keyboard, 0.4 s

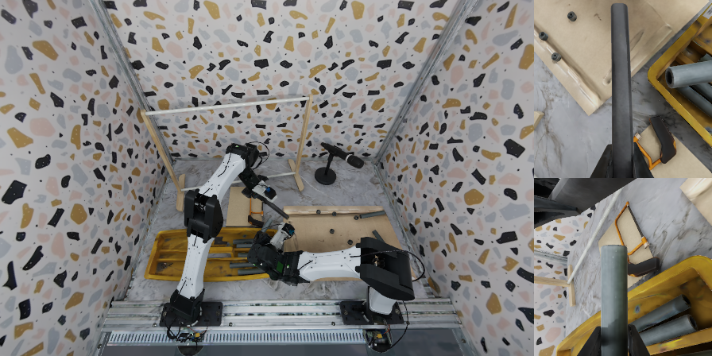R -10 774 363, -28 46 84, 61 77 -21, 19. L 5 732 493, 51 83 -24, -66 20 -72, 14. Camera 894, 1 77 64, 100 -1 0

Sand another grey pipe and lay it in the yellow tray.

R> a14 f3 s11 k3 q11 l2 x19 L> a53 r7 w20 q8 x14
